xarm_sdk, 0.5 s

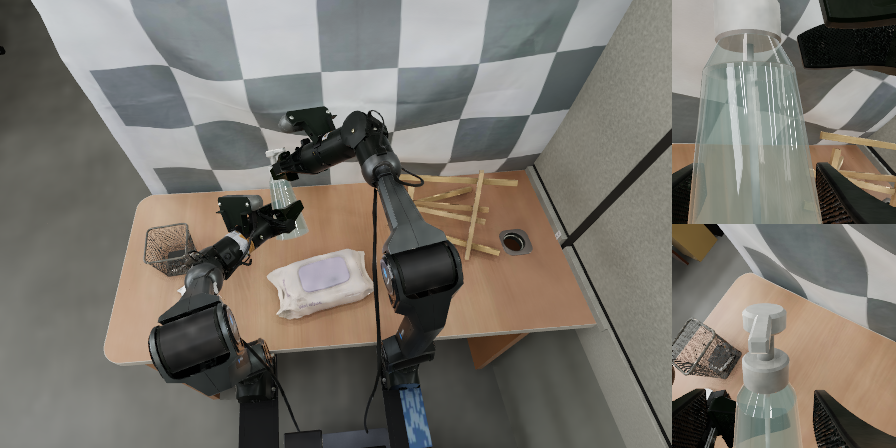R 344 52 270, 26 68 -69, 57 -68 -45, 58. L 307 64 192, 73 -63 -24, -44 -71 54, 60. Camera -186 -31 913, 52 -1 -85, -6 -100 -3
right.set_servo_cartesian([343.8, 51.8, 270.2, -146.6, -34.5, 19.7])
right.set_gripper_position(495)
left.set_servo_cartesian([306.8, 63.6, 191.7, 113.9, -53.5, 29.6])
left.set_gripper_position(512)

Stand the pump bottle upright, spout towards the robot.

right.set_servo_cartesian([358.2, 71.5, 257.8, -146.8, -34.5, 19.4])
right.set_gripper_position(501)
left.set_servo_cartesian([306.9, 63.6, 191.3, 113.9, -53.4, 29.5])
left.set_gripper_position(160)
